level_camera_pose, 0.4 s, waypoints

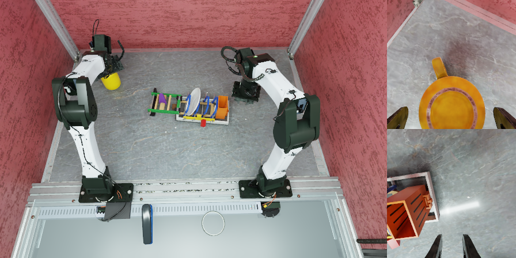R 203 786 528, 2 99 10, 97 0 -24, 26. L -395 817 718, -31 81 50, 84 0 53, 98. Camera 917, 0 89 46, 100 0 0
R551696382502599510597500476026 L401704430469581550584500553098

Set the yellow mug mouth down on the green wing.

R551697382502600509597500476026 L401709430470582549586500552099
